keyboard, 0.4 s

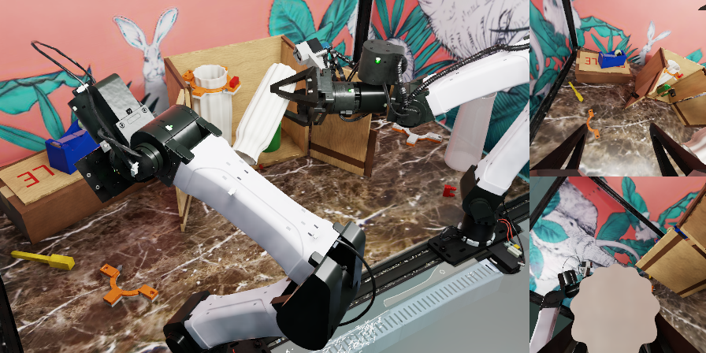R 20 485 837, -99 -7 -11, -12 82 56, 57. L -210 491 672, -32 54 77, 79 -30 54, 86. Camera 797, 0 62 78, 100 0 0

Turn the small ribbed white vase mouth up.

R> a8 r18 w25 k11 e4 j4 x15 L> d24 r18 w13 i11 l2
